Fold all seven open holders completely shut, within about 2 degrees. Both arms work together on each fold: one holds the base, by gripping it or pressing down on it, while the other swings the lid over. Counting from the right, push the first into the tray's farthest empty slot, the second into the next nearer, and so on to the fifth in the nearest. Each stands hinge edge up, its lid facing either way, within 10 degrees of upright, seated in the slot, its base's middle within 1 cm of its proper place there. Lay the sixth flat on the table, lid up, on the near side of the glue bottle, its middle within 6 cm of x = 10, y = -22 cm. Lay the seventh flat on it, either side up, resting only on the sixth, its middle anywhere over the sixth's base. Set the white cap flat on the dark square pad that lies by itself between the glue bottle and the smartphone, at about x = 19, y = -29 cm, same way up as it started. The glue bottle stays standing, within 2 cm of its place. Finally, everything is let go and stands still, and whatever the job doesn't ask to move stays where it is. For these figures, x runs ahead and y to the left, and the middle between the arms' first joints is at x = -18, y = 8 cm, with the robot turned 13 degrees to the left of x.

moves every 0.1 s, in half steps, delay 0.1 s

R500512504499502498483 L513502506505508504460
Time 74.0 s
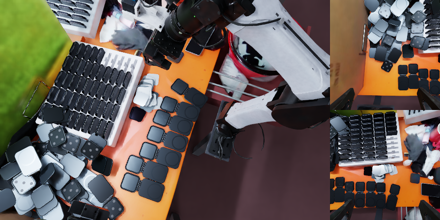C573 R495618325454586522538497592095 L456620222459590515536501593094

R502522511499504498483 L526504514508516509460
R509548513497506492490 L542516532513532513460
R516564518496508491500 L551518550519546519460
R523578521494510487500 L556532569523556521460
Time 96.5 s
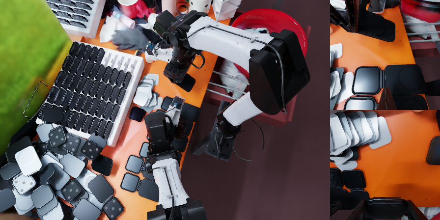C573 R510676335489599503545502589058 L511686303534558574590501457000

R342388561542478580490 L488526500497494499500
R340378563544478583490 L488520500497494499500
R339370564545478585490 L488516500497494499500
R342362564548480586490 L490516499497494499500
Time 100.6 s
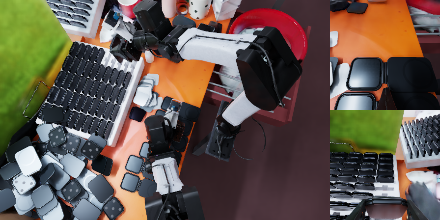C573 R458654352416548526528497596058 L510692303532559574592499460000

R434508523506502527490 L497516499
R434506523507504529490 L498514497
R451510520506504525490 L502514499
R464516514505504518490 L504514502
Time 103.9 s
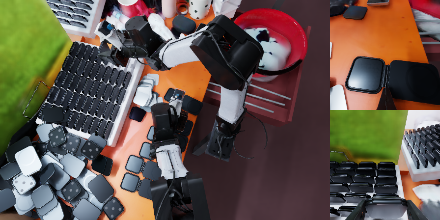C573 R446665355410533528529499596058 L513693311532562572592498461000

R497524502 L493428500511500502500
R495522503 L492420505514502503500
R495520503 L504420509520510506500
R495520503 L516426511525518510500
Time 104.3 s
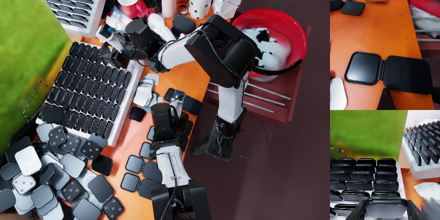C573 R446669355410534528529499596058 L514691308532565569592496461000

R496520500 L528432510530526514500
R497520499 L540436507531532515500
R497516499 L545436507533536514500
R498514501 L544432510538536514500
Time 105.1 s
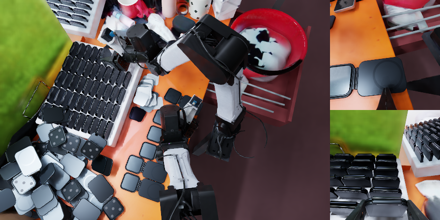C573 R446673355410533528529499596060 L524691305543564564579508439000

R500498500500500500507 L527432516537528509500
R499496498 L523440514536524508500
R505480497499500498500 L518446512532520505500
R510464493497500495500 L512454511531514504500
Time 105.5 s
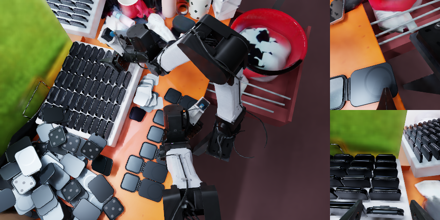C573 R446673356410533528530498596069 L528691305547562563572515432000

R524438489495502492500 L507458515527512502500
R535412484495502492500 L503460515526508500500
R559428474491506479500 L504462517523508499500
R580462462487508468500 L503468515522506500500
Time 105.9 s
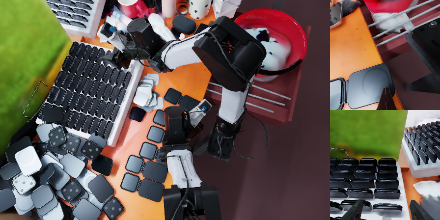C573 R449664353411535528530499595069 L529691304548560564569518430000

R601510449480510454500 L501470513521506499500
R617544441474512445500 L501472513519506500500
R627566435472512437500 L501470513519506500500
R635568432470514436500 L501466513519506500500
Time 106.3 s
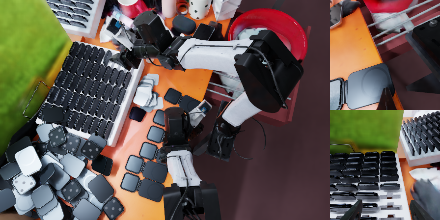C573 R461658347418550530535501594069 L529691304548560564569519430000

R640564429472514435500 L501466513519506500500
R646562424471514433500 L501466513518506498500
R652560418470514431500 L501466513518506498500
R658560412469514430500 L500468514516504499500
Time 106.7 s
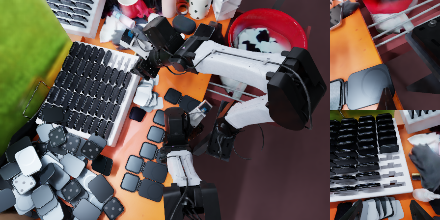C573 R479664338437572528542501591069 L529691305549559565568520430000

R653568416468514428509 L499472510513504499500
R646574420467514426509 L498480508509502499500
R618588436467510431506 L498484504
R592596450468508435500 L495488503
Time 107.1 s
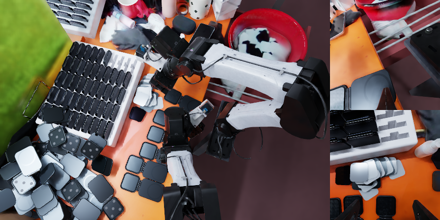C573 R498672328463590521547499588077 L530689306551555566567523429000

R562592467472506446500 L494492502
R542578477477504458500 L494492502
R530552483482502469500 L497492502
R524538485486500475500 L497494502
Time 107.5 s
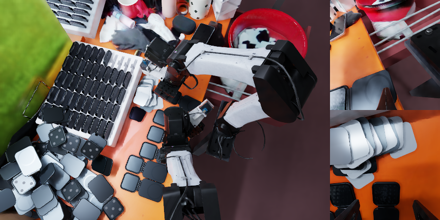C573 R505686324488599509549499587077 L530688306551554567567524429000

R518522488491500482500 L498496501
R513512491493500485500
R512502492495500489500
R512498492495500492500
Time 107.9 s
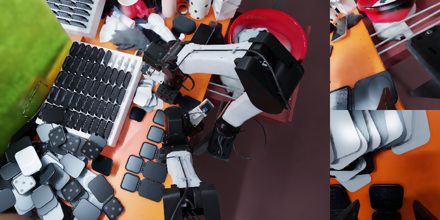C573 R507691323495600505549499587077 L530687306551554567567524430000

R508492495496500493500
R508492495497500495500
R508492495497500495500
R508492495496500493500
R507492496497500495500
R508496495
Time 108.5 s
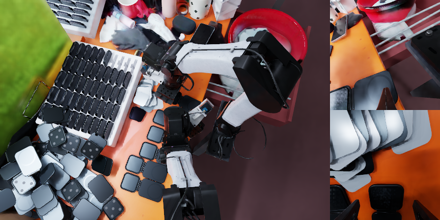C573 R507691323496600504549498587077 L530687306551554567567524430000

R510500493
R508502495
R505502497
hold
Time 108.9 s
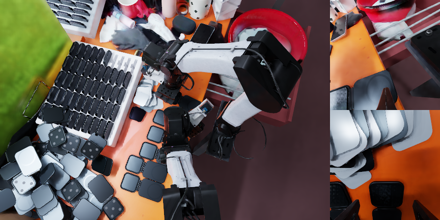C573 R508690323497600503549499587077 L530688306551554567567524430000

hold
hold
R492514505502496503500 L500504500501496502500
R482524512506492506500 L499510498501492502500
R487534509505492504500 L499512498501492502500
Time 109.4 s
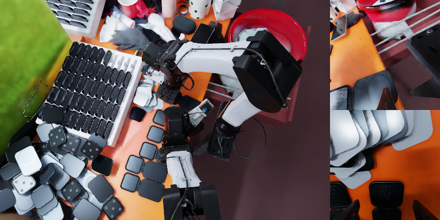C573 R508691323497600503549499587077 L529688306550554567567524430000

R495536503501494502500 L503512498
R501528497 L503508501
R504520495499496498500 L504508500
R502512496 L506512498
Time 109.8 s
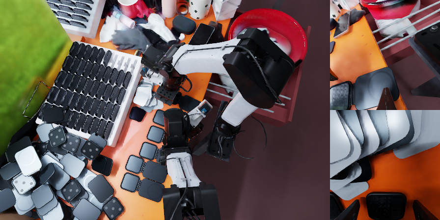C573 R507695323497600504549498587077 L528689306548555569569525432000

R502510496 L508516497
R503508498 L507518496
R503508498 L507520496
R503508498500496500492 L506524494
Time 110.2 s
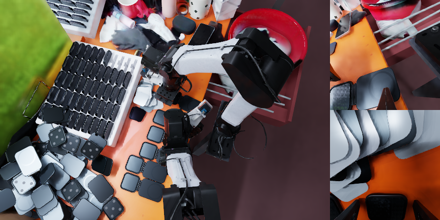C573 R507696323498600503548498587077 L528688306547554570569526433000

R503508498500496500492 L507526493
R503506498500496500479 L506528491
R501504497500498500483 L508532490
R502504496498498501483 L507534488
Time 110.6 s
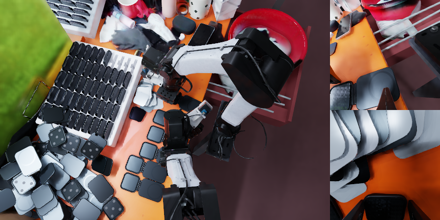C573 R507696323498600504547497588060 L528688306547553570569527433000

R501504494497498499489 L507540486
R497500499500498504490 L506544484
R492498503503498508490 L507546486
R487492506509498518490 L507544486
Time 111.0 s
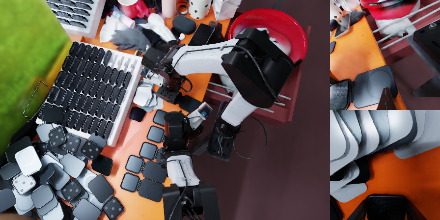C573 R507696323498600504547497588056 L528690305547553570569527433000

R480486510514498529490 L507540488
R480480510520498542490 L507538488
R479474511524498549490 L507536488
R481470507525498553490 L507536488495500496500
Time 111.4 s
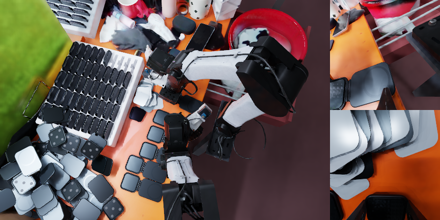C573 R507695323486598511546496589056 L528691304547553571569527433000

R486468504526498555490 L507536488493502497500
R491470501525498553490 L507534488493502497500
R496470498524498551490 L507532488493502497500
R500476493519498545490 L507532488493502497500
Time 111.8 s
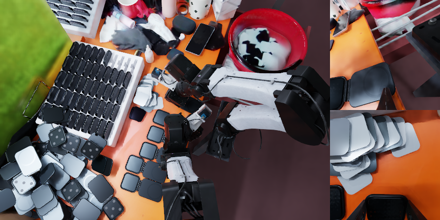C573 R507692323461589525547496588056 L528692304547552571569528433000

R503482491515498538490 L506530487492500498500
R505488490511498528490 L505530485490500499500
R507492488507498522490 L502530484489500498500
R506496491503500515490 L500530486487498499500
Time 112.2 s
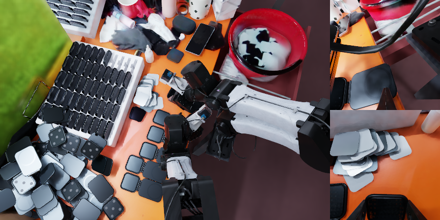C573 R508689323445576534548496588056 L529692305549550572569529433000

R505500492499500510490 L500530486488498500500
R501500494497500507531 L500528486487498501500
R500500496498500504531 L497526485488498500500
R496498498496500500520 L497524488488498500500
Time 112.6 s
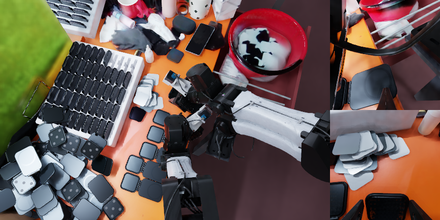C573 R510690322442574535548496588075 L529692305549549572569529433000

R486488504497500499500 L499524487488498500500
R480488510493500490500 L499524487488498500500
R473482517489502483500 L499524487488498500500
R464474526485502474500 L499524487488498500500
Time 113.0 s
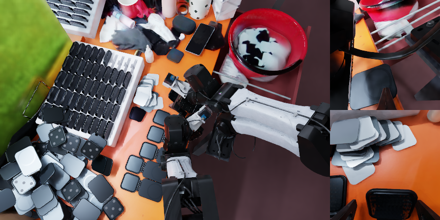C573 R511693320448580529547498588086 L529692305549549572568529433000

R460472530484504468500 L499524487488498500500
R462476529483506463500 L499524487488498500500
R472484523480508458500 L497524488488498500500
R481484519482508461500 L497524488488498500500
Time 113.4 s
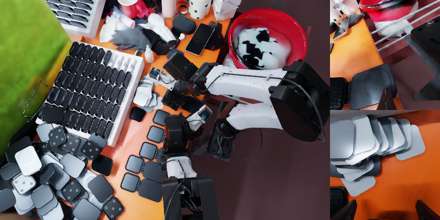C573 R505692323465592519544499590086 L529692305549549572568529433000

R486486516481508463500 L499524487488498500500
R494488509486506471500 L499522487488498500500
R496488505489506479500 L499524487488498500500
R501488502494506487500 L499524487488498500500
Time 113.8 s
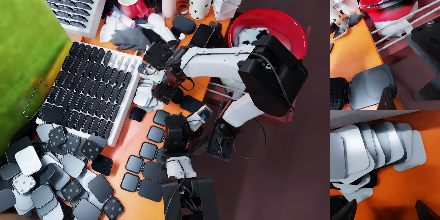C573 R502692326483598510545499589086 L529692305549549572568529433000

R499486503498506494500 L499524487488498500500
R498486504501504497460 L499524487488498500500
R494484506503504501460 L499522487488498500500
R491484508501504502469 L499522487488498500500
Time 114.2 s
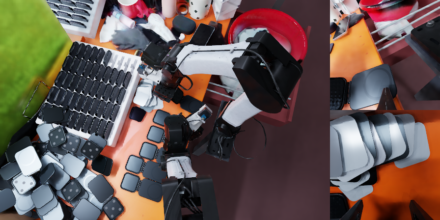C573 R503692325488599508545498589057 L529692305549549572569529433000

R489484509502504503489 L499524487488498500500
R490486507502504503494 L497524488488498500500
R496492500 L499524487488498500500
R497496499 L499522487488498500500
